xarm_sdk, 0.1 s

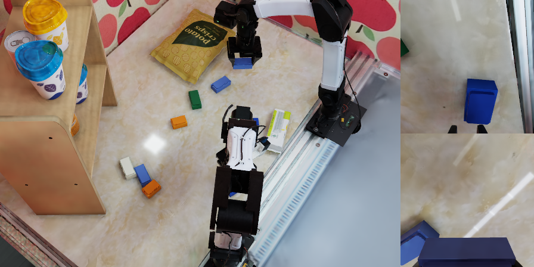R 319 -258 78, -1 0 -100, -78 -63 1, 63. L 110 103 65, 1 0 -100, -96 27 -1, 19. Camera -135 607 1170, 31 -43 -85, -80 -59 1
right.set_servo_cartesian([319.0, -258.4, 78.4, 179.3, 0.4, -51.3])
right.set_gripper_position(571)
left.set_servo_cartesian([109.9, 103.2, 64.6, -179.5, 0.0, -105.7])
left.set_gripper_position(174)

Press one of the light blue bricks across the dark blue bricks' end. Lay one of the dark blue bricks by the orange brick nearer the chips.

right.set_servo_cartesian([316.9, -257.2, 84.1, 180.0, 0.5, -50.2])
right.set_gripper_position(459)
left.set_servo_cartesian([103.2, 108.5, 63.9, -180.0, 0.0, -111.2])
left.set_gripper_position(459)
